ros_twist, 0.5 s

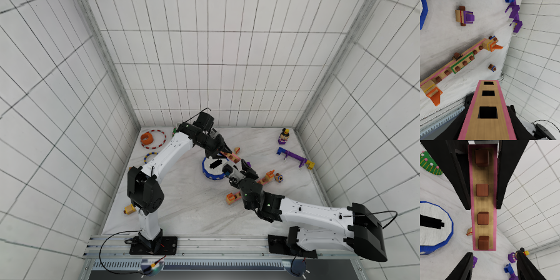R 271 -68 257, 98 12 -15, 19 -66 73, 45. L 320 -18 272, -1 -76 -64, 17 -64 75, 31. Camera -129 61 893, 65 0 -76, 0 -100 0

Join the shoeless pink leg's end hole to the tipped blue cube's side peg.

right_twist: {linear: {x: 0.026, y: -0.086, z: -0.011}, angular: {x: -0.20, y: 0.31, z: -0.04}}
right_gripper: {position: 0.044}
left_twist: {linear: {x: 0.000, y: 0.000, z: 0.001}, angular: {x: 0.00, y: 0.00, z: 0.00}}
left_gripper: {position: 0.000}
